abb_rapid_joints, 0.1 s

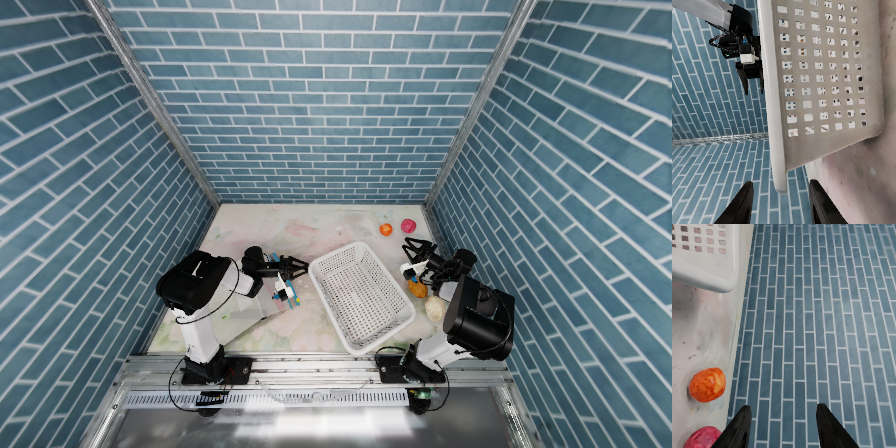R joints -30 94 32 55 -74 -99, 364 -329 178, 72 69 -3, 1 4 100, 45. L joints -16 114 35 69 68 102, 306 48 105, 7 -99 -7, 4 7 -100, 41. Camera -57 -61 801, 64 -1 -77, -1 -100 1
T_ROB_R: MoveAbsJ [-30.2,93.7,32.0,54.7,-73.6,-98.6], vmax, fine, tool0;
T_ROB_R: g_MoveTo 44.8;
T_ROB_L: MoveAbsJ [-16.4,114.4,35.0,69.3,68.5,101.9], vmax, fine, tool0;
T_ROB_L: g_MoveTo 41.1;

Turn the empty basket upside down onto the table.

T_ROB_R: g_MoveTo 44.4;
T_ROB_L: MoveAbsJ [-19.7,116.0,35.3,73.2,62.3,97.8], vmax, fine, tool0;
T_ROB_L: g_MoveTo 41.5;
